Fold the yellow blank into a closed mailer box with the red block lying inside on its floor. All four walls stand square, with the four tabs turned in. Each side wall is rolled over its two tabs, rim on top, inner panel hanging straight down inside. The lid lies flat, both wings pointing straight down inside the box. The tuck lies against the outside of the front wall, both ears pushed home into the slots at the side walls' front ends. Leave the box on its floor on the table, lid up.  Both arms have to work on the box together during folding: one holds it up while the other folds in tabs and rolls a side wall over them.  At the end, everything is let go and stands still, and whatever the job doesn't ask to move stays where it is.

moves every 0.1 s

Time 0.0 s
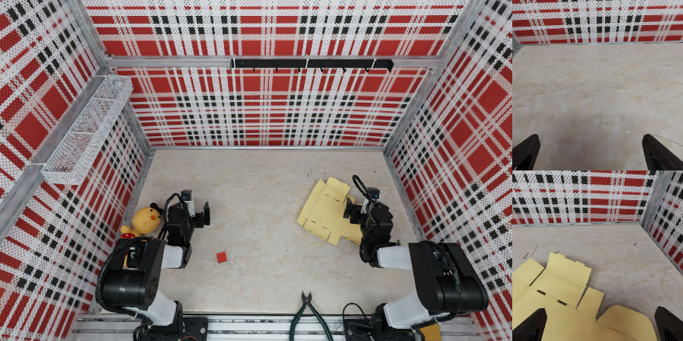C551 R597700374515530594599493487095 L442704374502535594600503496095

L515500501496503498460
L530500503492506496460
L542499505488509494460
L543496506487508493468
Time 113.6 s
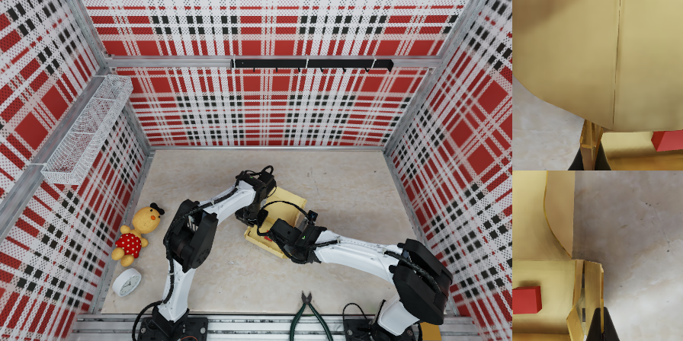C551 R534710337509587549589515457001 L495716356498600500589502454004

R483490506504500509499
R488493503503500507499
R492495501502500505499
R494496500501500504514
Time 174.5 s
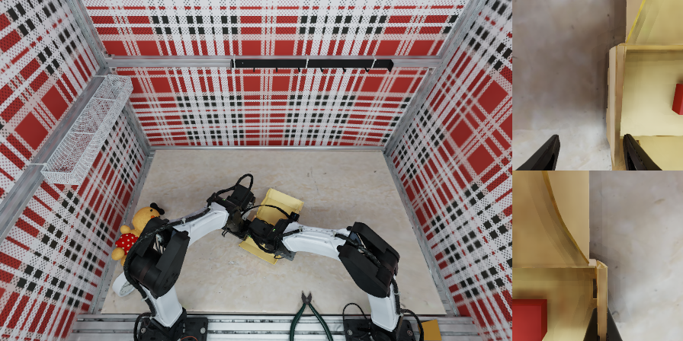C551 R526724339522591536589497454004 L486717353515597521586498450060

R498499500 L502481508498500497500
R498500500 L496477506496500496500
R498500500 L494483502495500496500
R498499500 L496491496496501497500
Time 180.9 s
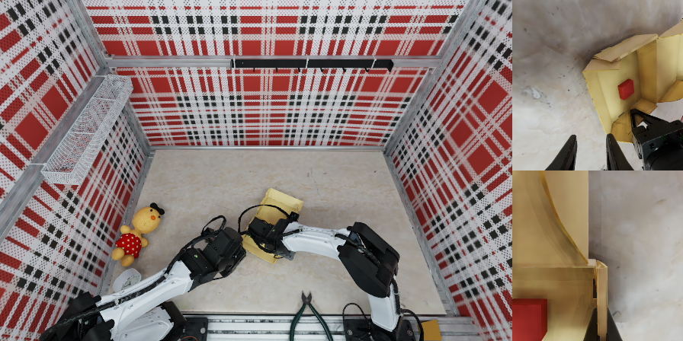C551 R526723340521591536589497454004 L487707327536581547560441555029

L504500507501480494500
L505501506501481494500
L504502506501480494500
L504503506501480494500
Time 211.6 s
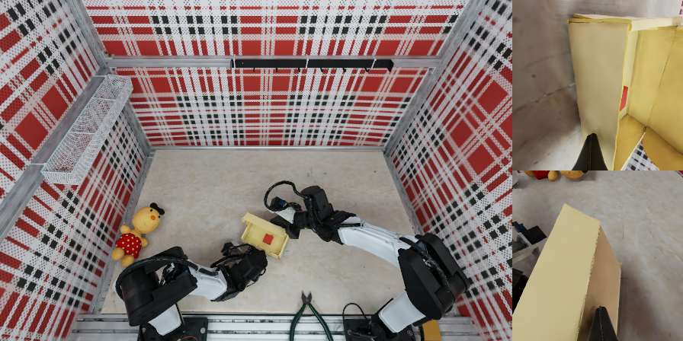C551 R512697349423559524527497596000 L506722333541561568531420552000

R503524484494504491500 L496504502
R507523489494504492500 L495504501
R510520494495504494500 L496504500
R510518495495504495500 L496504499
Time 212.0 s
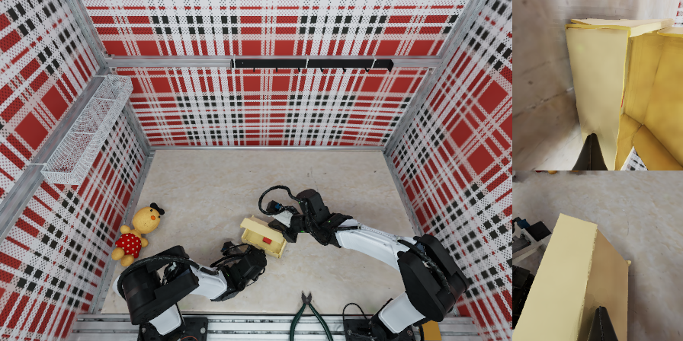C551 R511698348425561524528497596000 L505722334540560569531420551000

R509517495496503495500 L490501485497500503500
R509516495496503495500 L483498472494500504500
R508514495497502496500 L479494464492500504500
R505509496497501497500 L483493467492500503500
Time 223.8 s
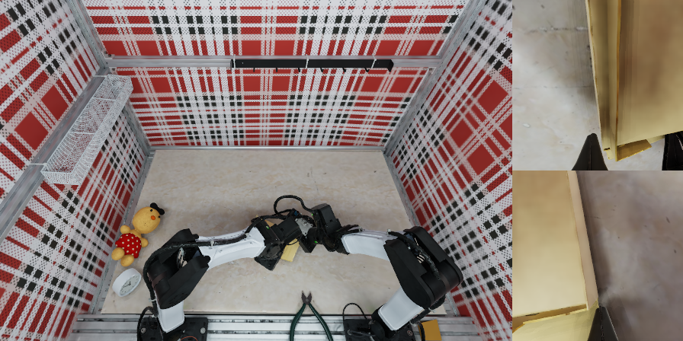C551 R536724349449579533560505580000 L514717328513597520554476581000

R484472522513498508500 L497503492498499503500
R484472521513498508500 L496503493498499503500
R485472521513498508500 L495503494498499503500
R485472521513498508500 L495503494498499503500
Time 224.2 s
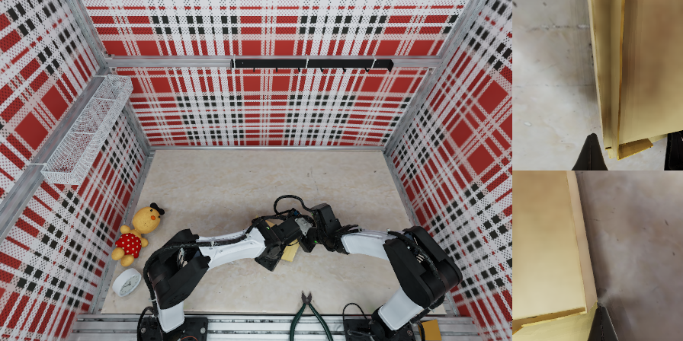C551 R535724350449579534560504580000 L514717327513597519554477581000

R485473519512498507500 L496503494498499503500
R487475517511498507500 L497502496
R489478514509499506500 L498501498
R491481511507499505500
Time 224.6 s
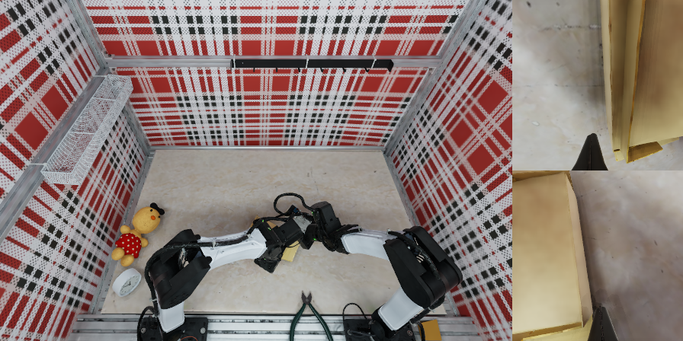C551 R533721353445574539559501581000 L513718326510598517554480582000

R494486507505500503500
R497492504
R499498501
hold
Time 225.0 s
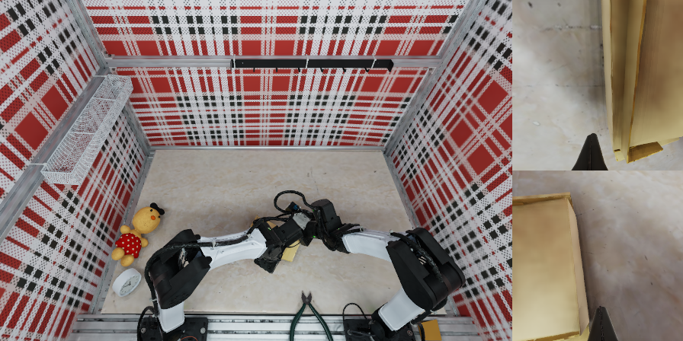C551 R532717355443571542559499581000 L513718326510598517554480582000

R501502499
R501502499
R501502499
R501502499
R501502499
R501502499
R501502499
R501502499
R501502499
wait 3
R501492501
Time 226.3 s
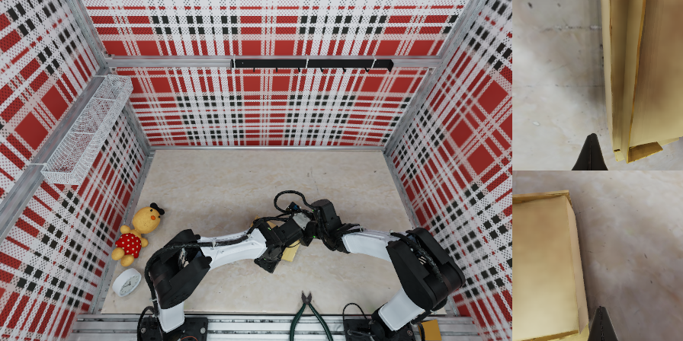C551 R533718355444572542559500581000 L513718326510598517554480582000

R502483503
R502474505
R503470506
R505481498495505500522
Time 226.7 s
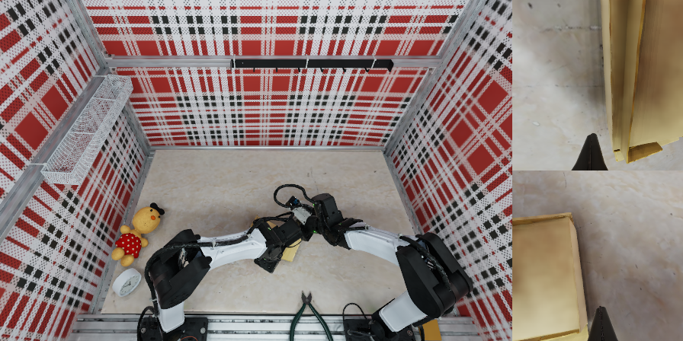C551 R532709357443570543559499580003 L513718326510598518554480582000

R509495490489511500522
R510504485484517501515
R511506484483520501500
R509505484483522501500
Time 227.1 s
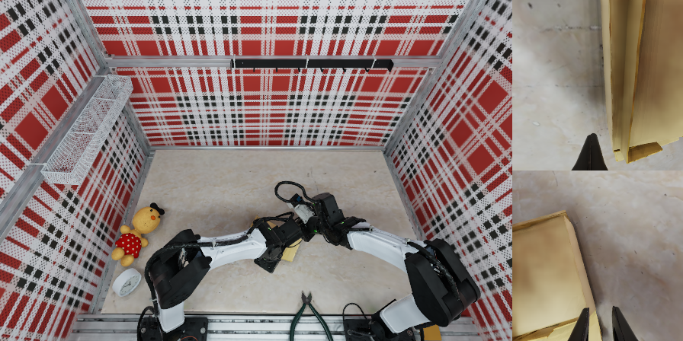C551 R534709354449575541570509570022 L513718326510598518554480582000

R509504485483523501500
R510504486483524502500
R510502487483524502500
R510501487484524502500
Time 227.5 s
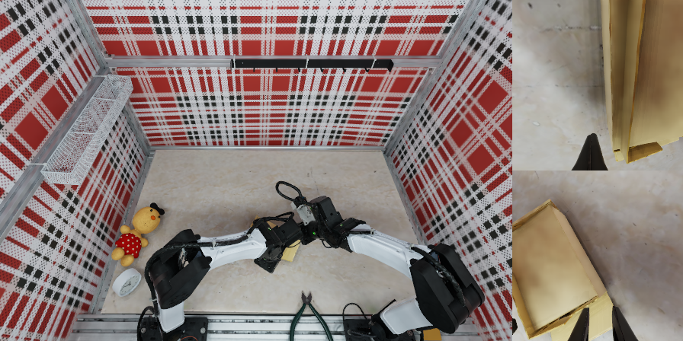C551 R535710349456581538583521551022 L513718326510598518554480582000

R509500487484523502500
R509501486484523502500
R509501486483524501500
R509502486483524501500
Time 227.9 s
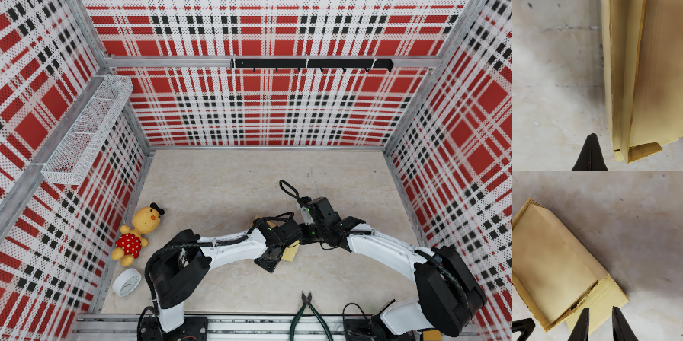C551 R536710345462586534591530528022 L513718326510598518554480582000

R509501485484524501500
R510503485484523501500
R510503484483523501500
R510501485484523501500
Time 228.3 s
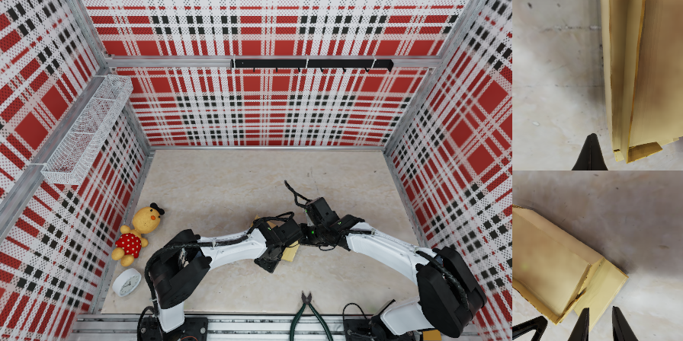C551 R538710341467590528594534503022 L513718326510598518554480582000

R509501484484523501500
R509502484484522501500
R508502485485520501500
R507501487487517501500
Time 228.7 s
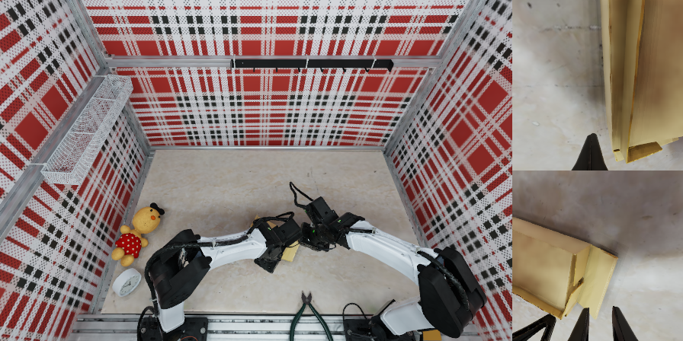C551 R540710337470593522591534478022 L513718326510598518554480582000

R506502487488515501500
R506502487488515500500
R506502487488515500500
R505501490491511500500
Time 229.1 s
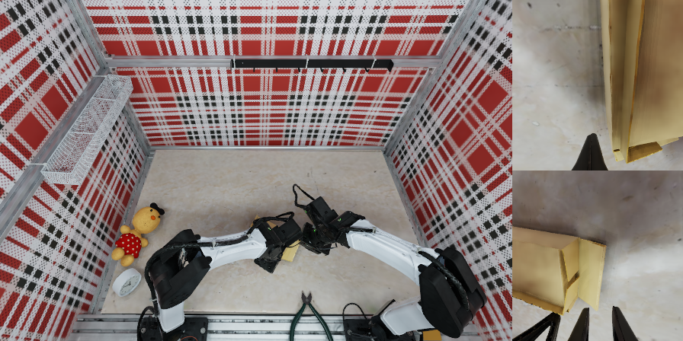C551 R541710334472594517587533462022 L513718326510598518554480582000

R504502492493506500500
R503503494495503500500
R503502496497501499500
R502502497
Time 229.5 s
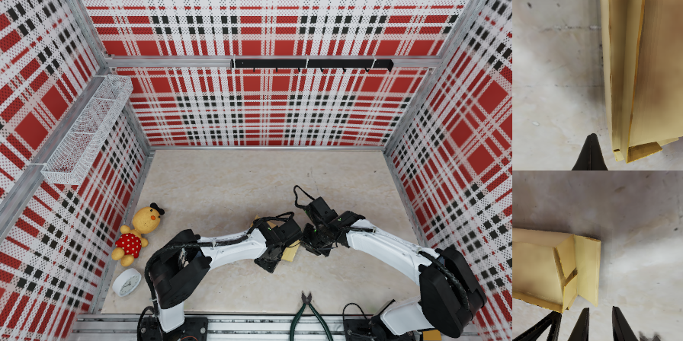C551 R541710333472595515585532458022 L513718326510598518554480582000

R503502498
R502502498
R502502499
R501502499
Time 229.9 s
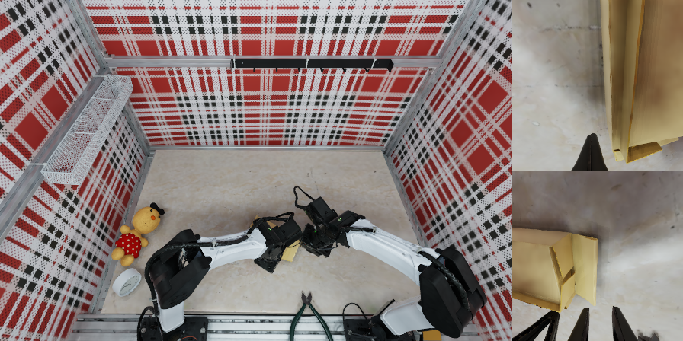C551 R541710333473595514585531458022 L513718326510598518554480582000

hold
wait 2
L494487506495497503518
L487473511490494506518
L483477517486495508513
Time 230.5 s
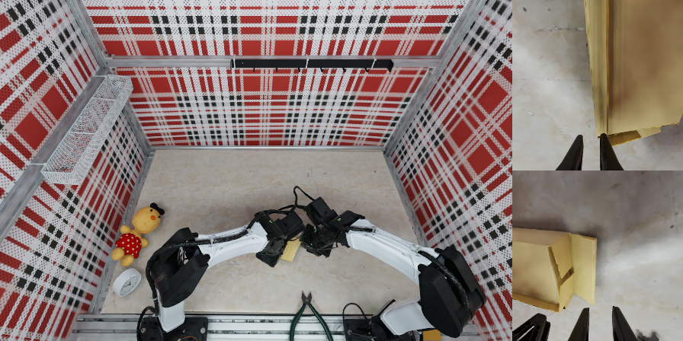C551 R541710333473595514585530458022 L514711330510598517551480584018

L475493515483497510500
L471510506482500512500
L477513495484502510500
L483508494487503507500
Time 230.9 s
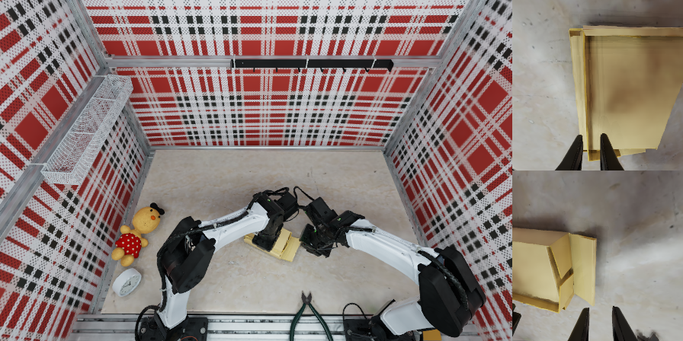C551 R541710333473595514585530458022 L509710337502600507549493587018

L488503496489503505500
L489503500489502505500
L488505500489501505500
L488506498490501505500
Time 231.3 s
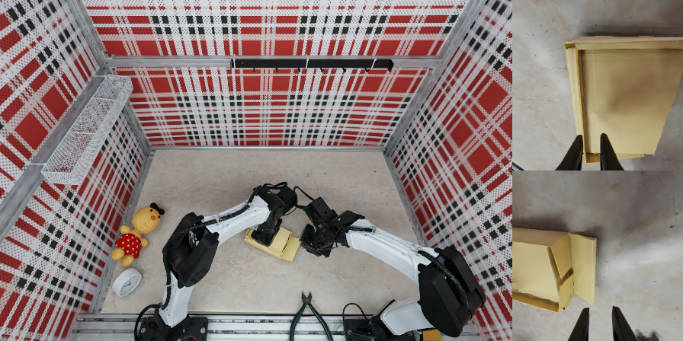C551 R541710333473595514585530457022 L507710339499600502549498587018

L488506497490502504500
L489505498490502504500
L490505497491501504500
L491505494492501503500
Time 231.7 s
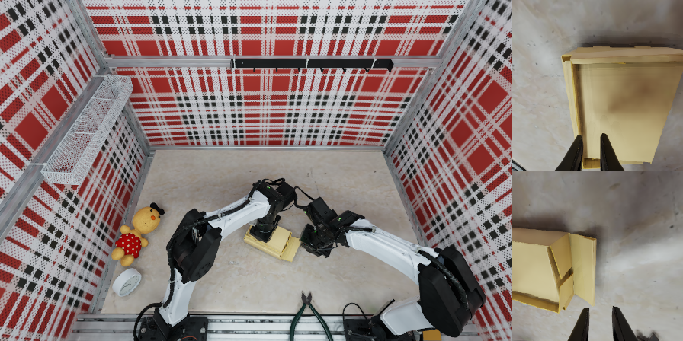C551 R541710333473595514585530457022 L506710342497600499550503587018

L492505491493501503500
L494504491493501502500
L495504492494500502500
L495504493494500502500
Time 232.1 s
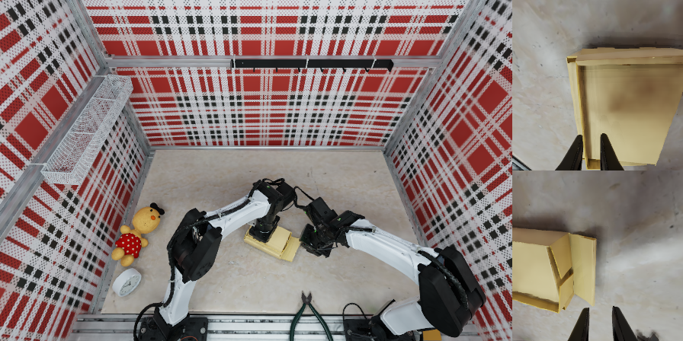C551 R541710333473595514585530457022 L505710341496600496550505586018

L495504494495500502500
L497503496497500501500
L498501498
hold
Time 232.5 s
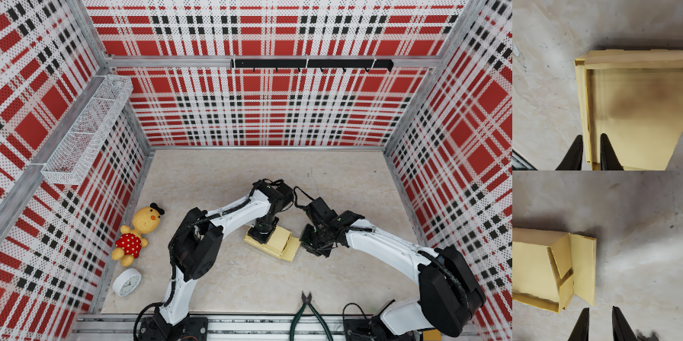C551 R541710333473595514585530457022 L504711340495600493550509586018

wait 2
L499504498499500501500
L498507497
L498510497498499501500
L498512496497499502500
L499513498
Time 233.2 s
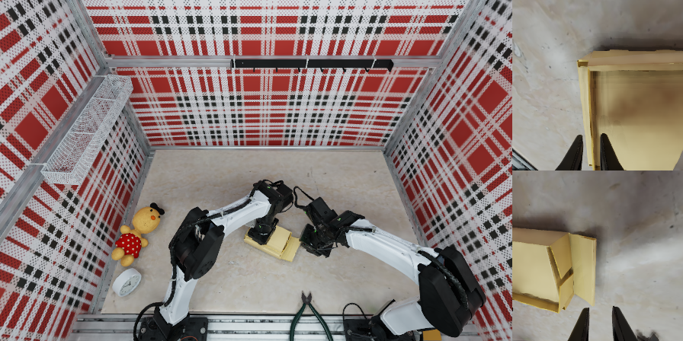C551 R541710333473595514585530458022 L504713339494599491550511586018

L499514498
L499512499
L500509500
L501507501
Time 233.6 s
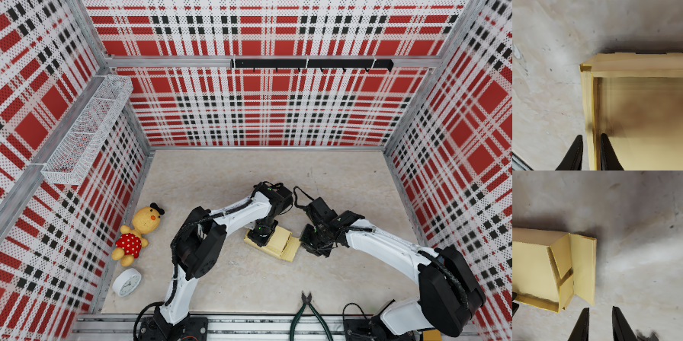C551 R541710333473595514585530458022 L503715338493599490550512586018

L501506501501500499483
L501506501501500499483
L501505501501499499495
L501503501
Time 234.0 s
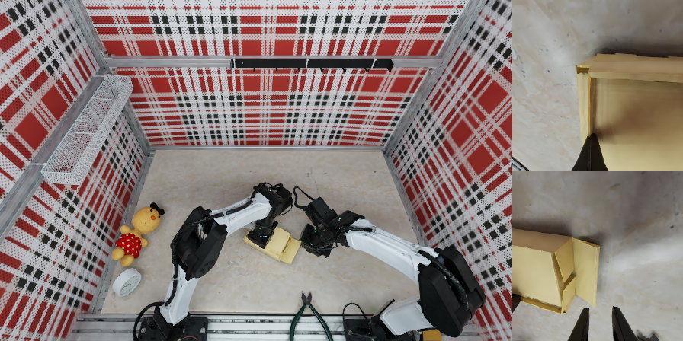C551 R541710333473595514585530458022 L503716338493599490550512586000

L501501501
hold
hold
hold
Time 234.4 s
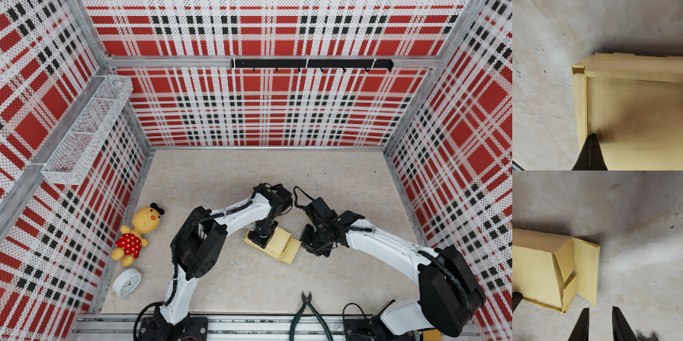C551 R541710333473595514585530458022 L503717338494599490550511586000

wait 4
L500497500
L500495500
L500493500
L500492500
L500492500
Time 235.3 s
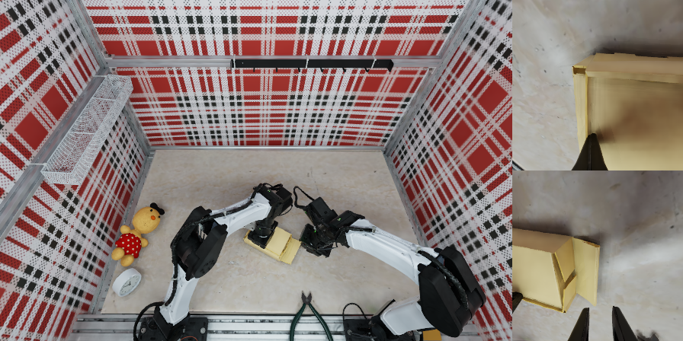C551 R541710333473595514585530458022 L503717338494599490550512586000

L500492500
L500492501
L501492501
L501493501
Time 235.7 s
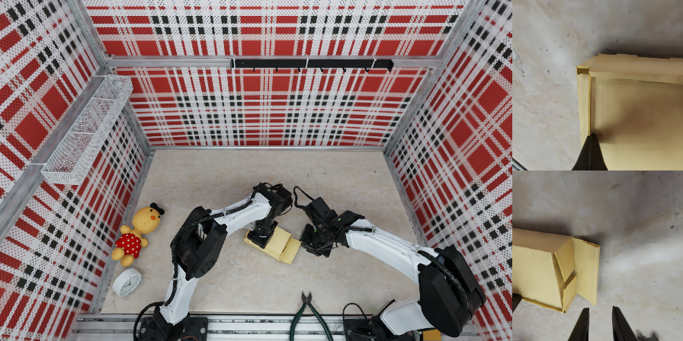C551 R541710333473595514585530458022 L503716338494599490549512586000

L501494501
L501496500
L501496500
L501497501
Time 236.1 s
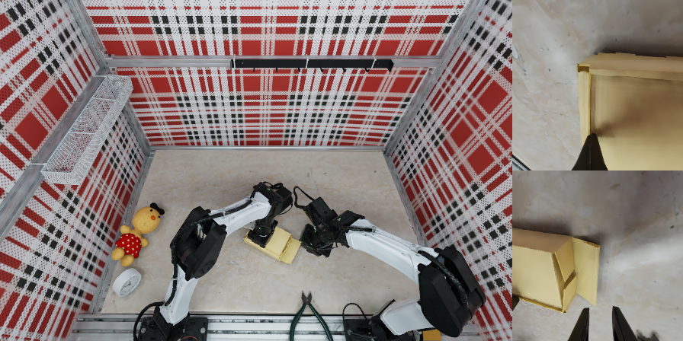C551 R541710333473595514585530458022 L503715338494599490549512586000

hold
hold
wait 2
L497488494
L493475488
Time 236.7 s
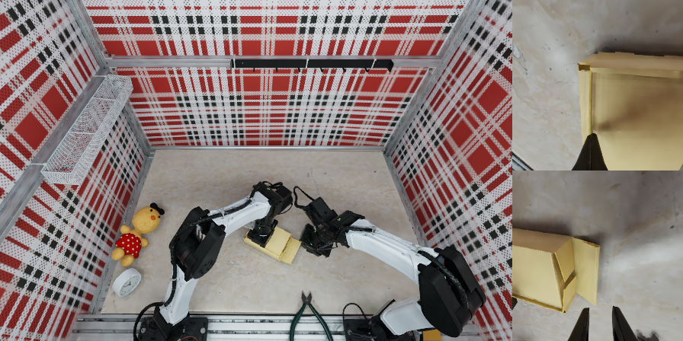C551 R541710333473595514585530458022 L503713338494599491550511586000

L494477486504507502540
L496486486508514503540
L497500488511520506540
L496510489512523508540
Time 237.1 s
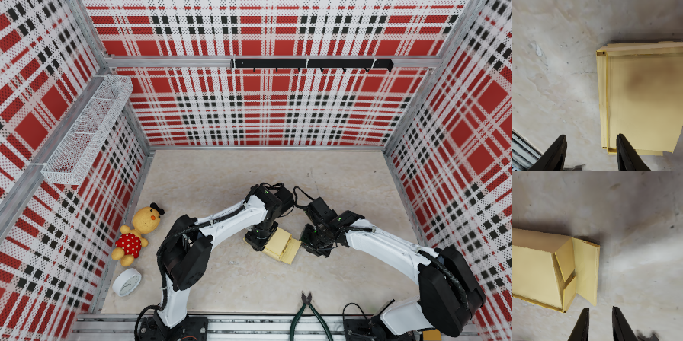C551 R541710333473595514585530458022 L502706333494600498559506581057

L498511496515524507539
L499508501517525506520
L501506503519525505500
L502505504519525505500
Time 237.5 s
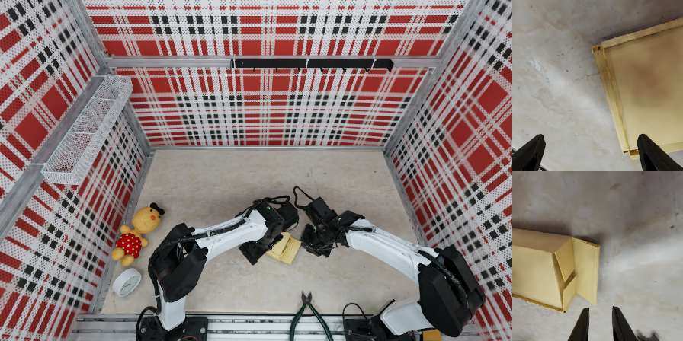C551 R541710333473595514585530458022 L501708330490599512576499565086

R492508505503502506478 L502506504519525505500
R484516510505503511478 L503506505519525505500
R478524512507504515494 L503505505520525505500
R474526514508505518500 L505504505520525504500
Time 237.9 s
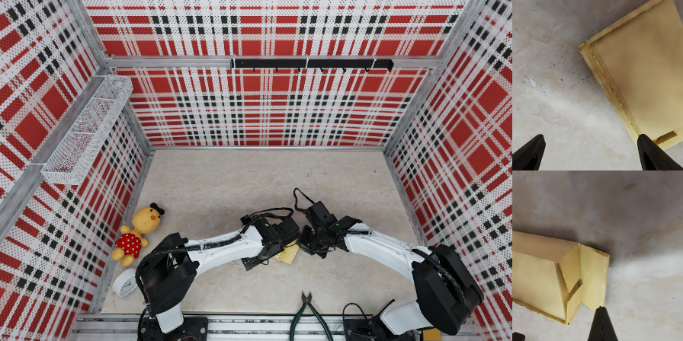C551 R538716335466592519582539458000 L501709327492596528589495545086

R477521513507505515500 L505503505520525504500
R480515513505504511500 L506502505520525504500
R484511510504502508500 L507502505520525504500
R488513506502501505500 L507501505521525504500
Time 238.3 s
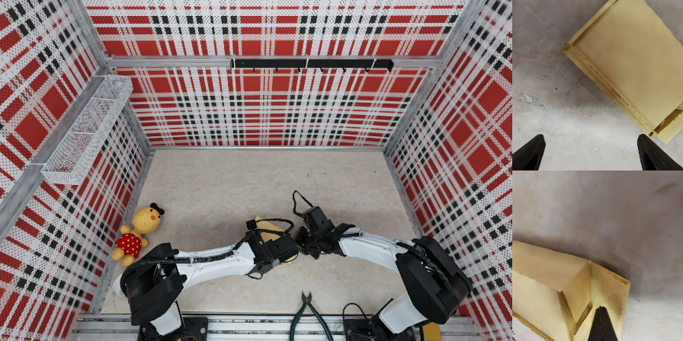C551 R534722339459588525578547458000 L501710325498590543598492520086

R493514501500501504500 L508501505521525504500
R496514498 L508500505521524504500
R498513497 L509499505521524503500
R498513496 L509498504521524503500
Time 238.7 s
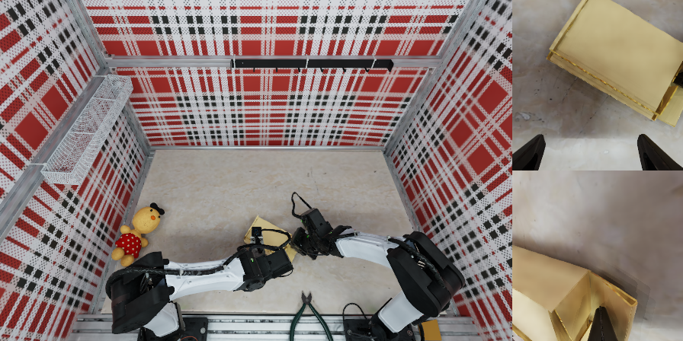C551 R532725339458587525577549459000 L501711323507583555600495495086

R499510496 L509497504521524503500
R500509495 L511496503521524503500
R502507494 L514504508522517500500
R502507493497502500500 L517510512522510498500
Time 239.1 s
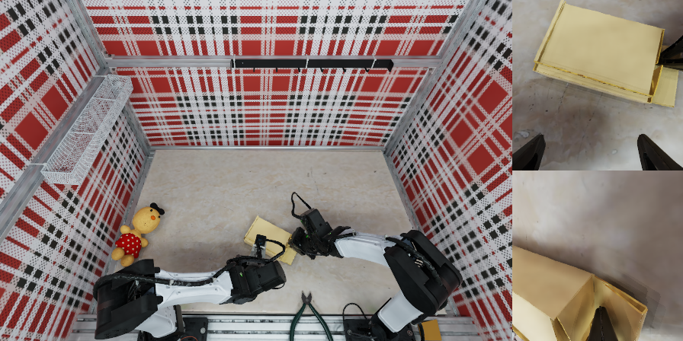C551 R532725340456586526576551460000 L502712322518575564596500473086

R502507493497501500500 L518513515521504496500
R502507493497501500500 L515509514516502496500
R502507493 L513506513515500495500
R503506493497501499500 L511503512514500495500
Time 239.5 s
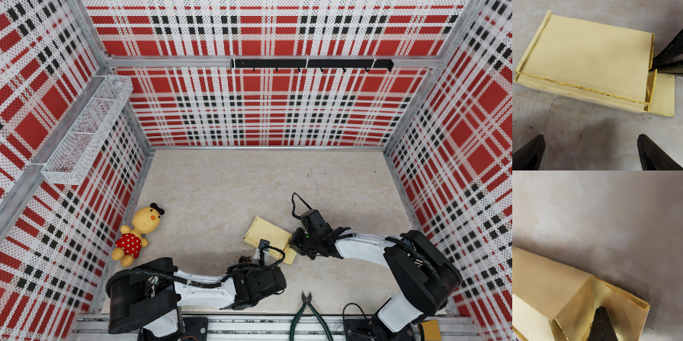C551 R532726340456586527575552459000 L505716324522566571595501470086

R503506493497500498500 L509507510513499496500
R503505494 L507508508511499498500
R503504495 L507507507511499497500
R503504495 L506506507511499497500
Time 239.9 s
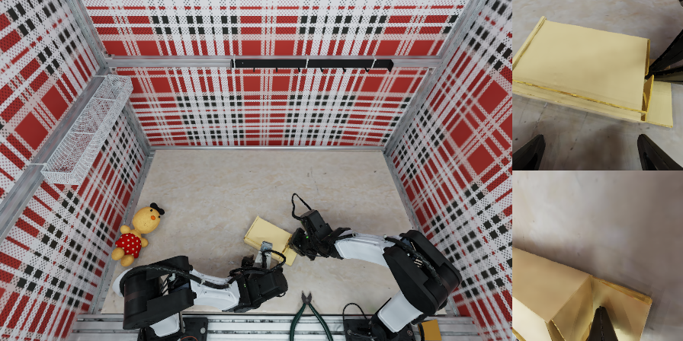C551 R532726340456586527575551458000 L508719325524561576595501470086

R503504496 L504507506511499498500
R502503496 L503505506509499498500
R502503496 L502502504507499498500
R502503497 L500500504506499499500
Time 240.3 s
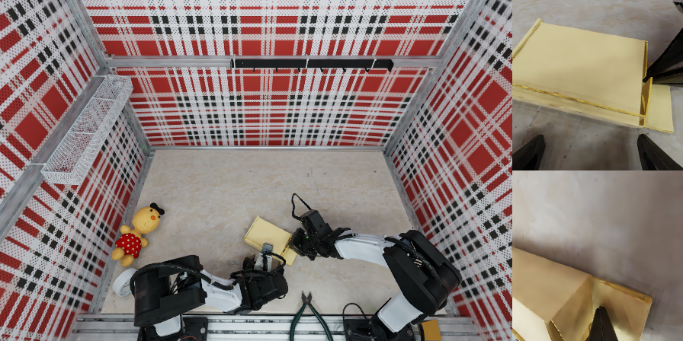C551 R532726340456586526575551458000 L509720326525557578595500470086

R502503497 L498501503505499500500
R502503497 L497503502505499501500
R502503497 L497504502504499501500
R502503497 L498503501504500501500
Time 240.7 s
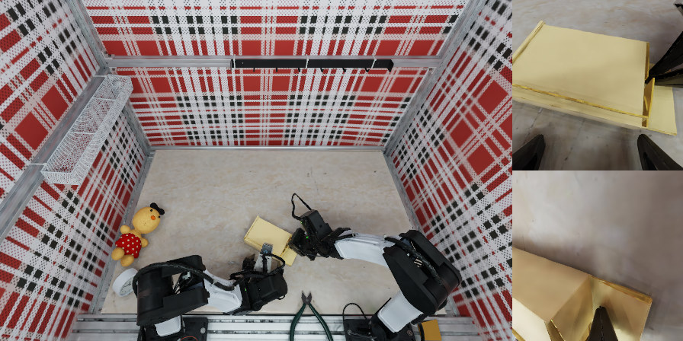C551 R532726340456586526575551458000 L508721327524555580595501470086

R502503497
R502502497 L501498501
R502502497
R502503497
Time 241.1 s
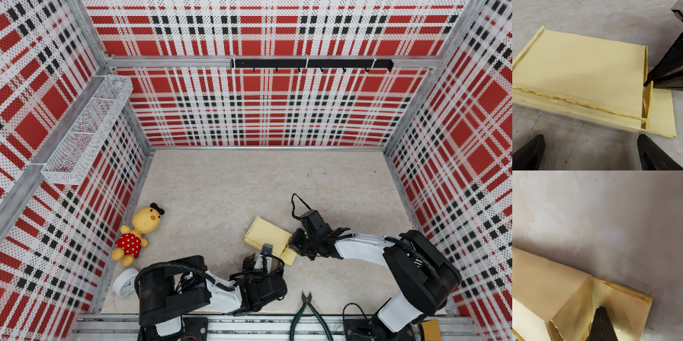C551 R532726340456586526575551458000 L509720327525553581595501470086

R502502497 L499502499
R502503497 L499502499
R502503497 L499502499
R502502497
R502502497
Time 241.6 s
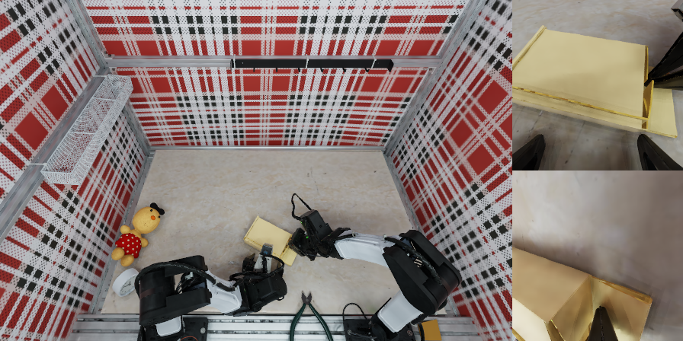C551 R532726340456586526575551458000 L509720327525553581595501470086

R502503497 L505502497500503502460
R502504497 L510502494501505504460
R503505497 L515502493503508506460
R503506496 L519499493504509506460
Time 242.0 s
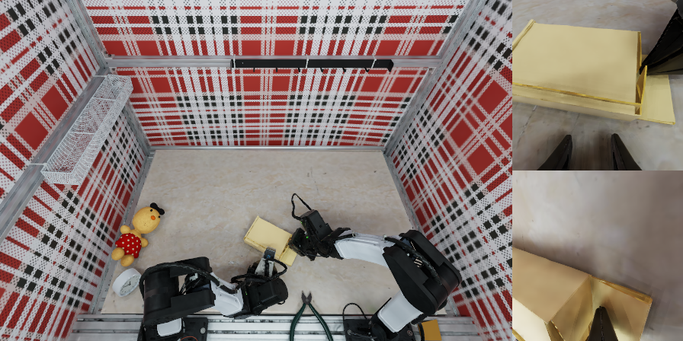C551 R532726340456586526575551458000 L510723325526554580593508464027

R503507496 L523496495505509505463
R503507496 L525493496505509504484
R503507496 L525493496505509504500
R503507496 L524493496505509504500
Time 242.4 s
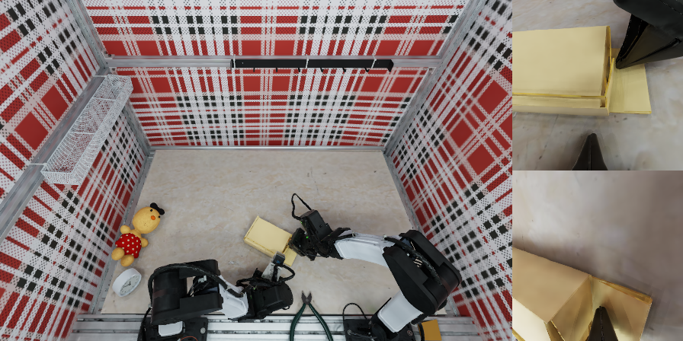C551 R532726340456586526575551458000 L515723322530553579588515456000

R503507496 L523494495505509505500
R503507496 L522494496505509504500
R503507496 L519494497504506502500
R503507496 L515494503503504500500
